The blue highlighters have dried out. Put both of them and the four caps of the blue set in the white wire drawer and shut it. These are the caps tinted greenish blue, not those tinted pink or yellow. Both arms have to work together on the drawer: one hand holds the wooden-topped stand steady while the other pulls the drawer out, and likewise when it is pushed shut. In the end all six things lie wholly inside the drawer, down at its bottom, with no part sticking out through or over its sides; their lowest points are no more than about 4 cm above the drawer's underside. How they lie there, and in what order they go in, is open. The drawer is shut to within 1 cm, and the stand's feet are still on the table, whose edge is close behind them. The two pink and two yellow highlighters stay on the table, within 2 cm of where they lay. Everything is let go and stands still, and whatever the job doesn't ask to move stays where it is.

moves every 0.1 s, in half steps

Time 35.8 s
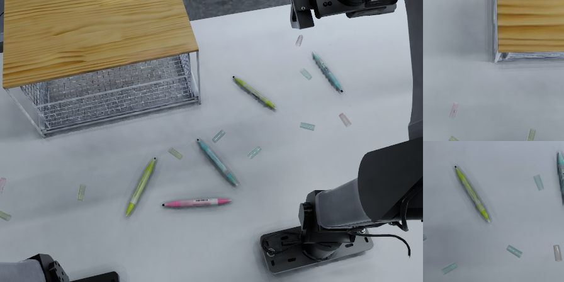C560 R544595365490589544597499522092 L410596337492589545597497523092

L525516498497512505500
L552530497493524511500
L559532496493526513500
L561522497498528516500
L556520498501526519500
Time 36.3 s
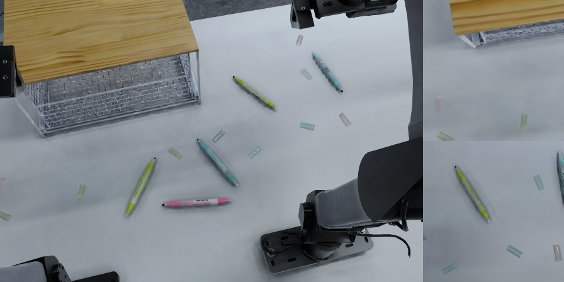C560 R544595365490589544597499522092 L421604336497592540600501508092

L563526497501526519500
L566530498501526519500
L564530500502524517500
L562528501502522517500
L561528503502522517500
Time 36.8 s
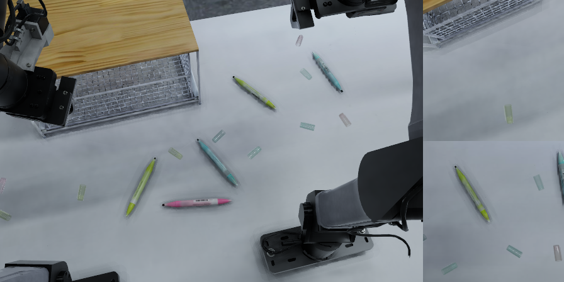C560 R544595365490589544597499522092 L437613335497594535598509483092

L563530504502522517500
L561530503502522517500
L563532506502522515468
L564534508500520515468
L565538512498520516483
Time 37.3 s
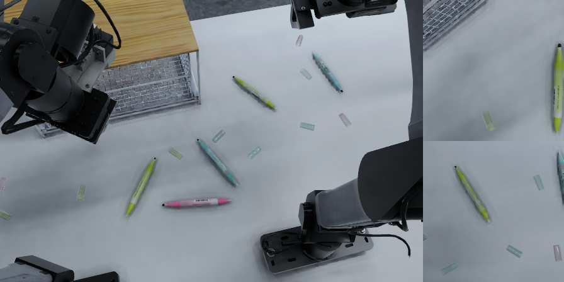C560 R544595365490589544597499522092 L453620334497594533591516463061

L566542515498522516500
L568542515498522514500
L570540516499522512500
L550528515500514508500
L549528517499516510500
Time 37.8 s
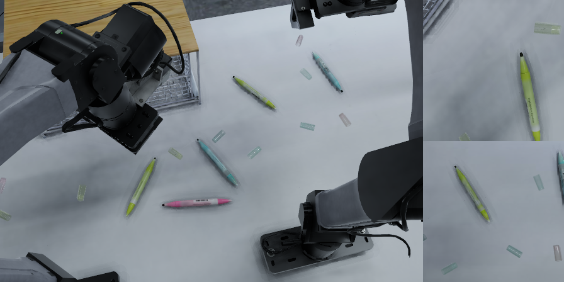C560 R544595365490589544597499522092 L467629335496596529582520447061

L555530518499518510500
L572536518499524512500
L557524519502520509500
L558518523502522507500
L563514527505526505500
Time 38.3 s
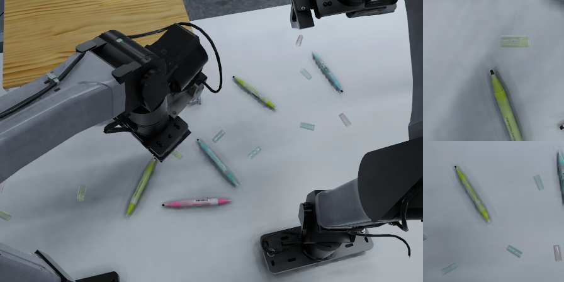C560 R544595365490589544597499522092 L478637336494597525573521436061

L576522526502532509500
L563520520500540508500
L545510520500546508500
L529500516499552506500
L530498514497556505500
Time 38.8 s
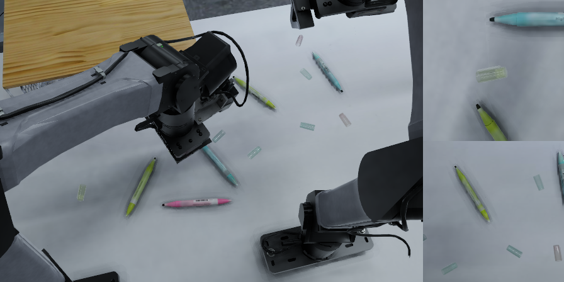C560 R544595365490589544597499522092 L486642338495597524555523420061

L532502510495558505500
L533506508493560504500
L533508508491560504500
L533506506491562504500
L533506506491562504500
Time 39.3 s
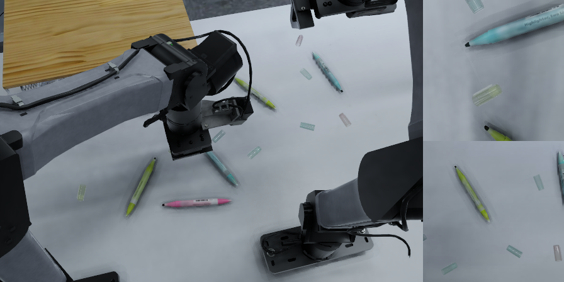C560 R544595365490589544597499522092 L490645339498598520524520405061

L532508504489562503500
L532508504489562503500
L530510504489562503500
L528510503489560503500
L527510501489560503500
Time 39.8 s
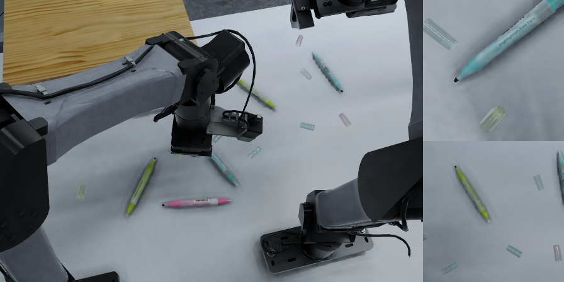C560 R544595365490589544597499522092 L495648339501599515490515402061

L527510501489560503500
L525510498486560505500
L525512498486562505500
L524512496486562507500
L517514490483562508500
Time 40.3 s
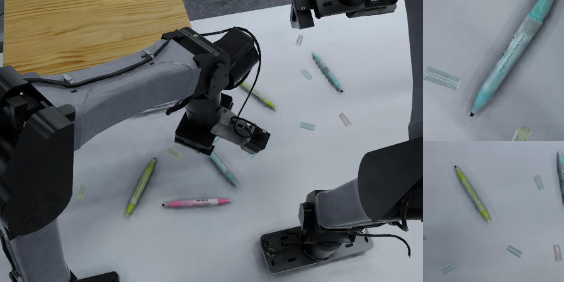C560 R544595365490589544597499522092 L500650342503599511457511410061

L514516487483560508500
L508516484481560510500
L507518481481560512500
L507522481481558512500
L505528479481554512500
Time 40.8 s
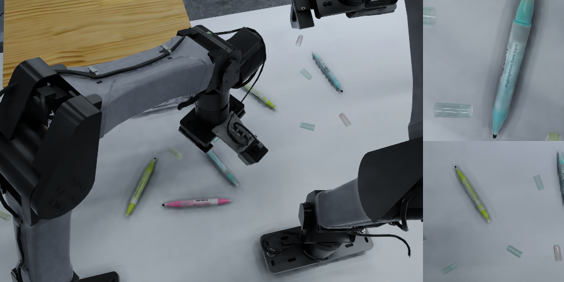C560 R544595365490589544597499522092 L502654343502600506430506429061

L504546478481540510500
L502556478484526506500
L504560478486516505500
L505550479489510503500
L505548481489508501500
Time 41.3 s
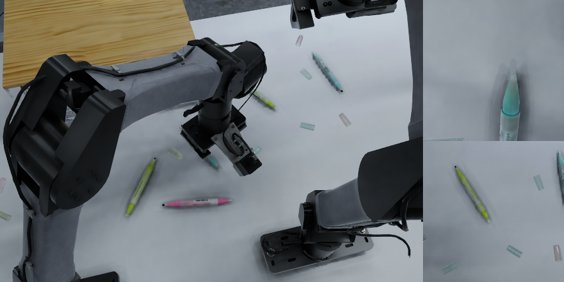C560 R544595365490589544597499522092 L503662343499600503423501437061

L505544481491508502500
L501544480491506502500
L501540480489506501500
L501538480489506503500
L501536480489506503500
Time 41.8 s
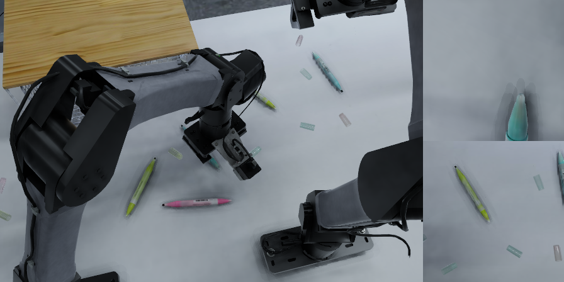C560 R544595365490589544597499522092 L503667343500600503422502437061

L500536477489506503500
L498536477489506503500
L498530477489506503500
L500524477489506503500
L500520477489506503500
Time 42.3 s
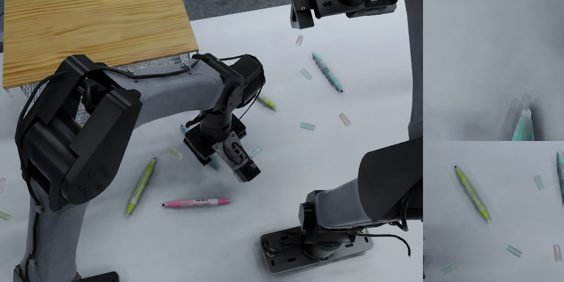C560 R544595365490589544597499522092 L503669343500600503422502437061

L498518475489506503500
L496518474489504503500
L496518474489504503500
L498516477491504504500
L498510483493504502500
